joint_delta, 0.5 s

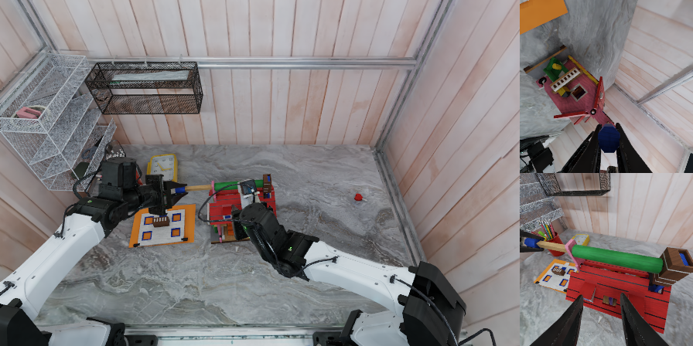R joints 56 77 51 -1 28 19, 294 -22 228, 84 37 -40, 37 -92 -9, 46. L joints -12 74 59 -23 28 -103, 346 145 239, 58 -61 -53, 70 5 71, 20. Camera -124 -62 877, 64 -1 -77, -1 -100 0

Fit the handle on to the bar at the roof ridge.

R500500500500500500501 L465511505523486469497
